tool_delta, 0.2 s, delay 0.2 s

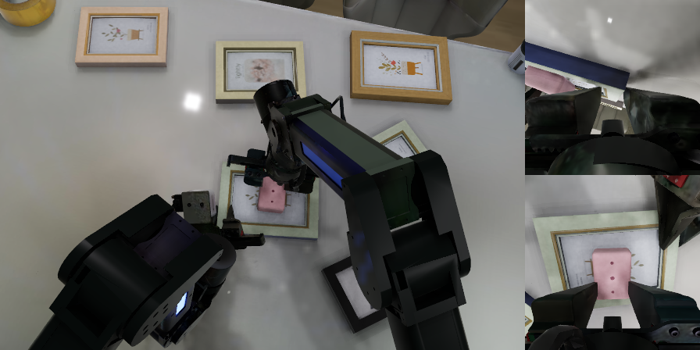R 54 812 284, -10 99 1, -99 -10 12, 36. L -32 829 241, 19 55 81, -96 29 3, 24. Camera 846, 4 94 35, 100 -4 0

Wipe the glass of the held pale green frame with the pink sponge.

R501468500502501499488 L498506501497499500476
